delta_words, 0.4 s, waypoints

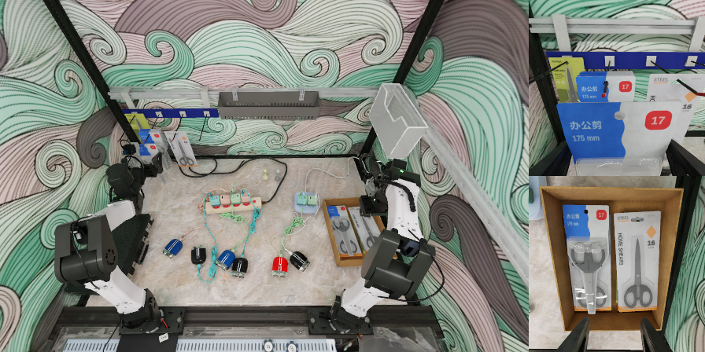R 367 713 415, 2 99 17, 100 -3 6, 46. L -458 619 626, 2 2 100, 100 0 -2, 84. Camera 883, -1 77 64, 100 1 0

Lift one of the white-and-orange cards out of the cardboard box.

R left 3 down 7 near 7 tipnear 3 tipleft 2 open 1 L down 2 near 1 tipnear 1 close 5
